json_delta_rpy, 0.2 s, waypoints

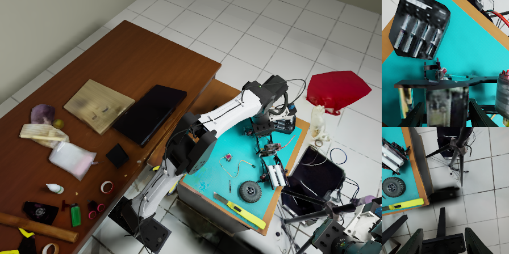R 221 -251 225, 28 -5 -96, -20 -98 0, 54. L 509 -5 84, 25 -29 -92, -75 -66 0, 57. Camera 45 13 784, 40 26 -88, 54 -84 0

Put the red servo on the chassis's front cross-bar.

{"right": {"position": {"x": 0.8, "y": 0.6, "z": 0.3}, "rotation": {"roll": -0.2, "pitch": 0.2, "yaw": -0.4}, "grip": 0.59}, "left": {"position": {"x": 0.8, "y": -0.7, "z": 12.1}, "rotation": {"roll": -0.5, "pitch": -0.2, "yaw": -0.3}}}
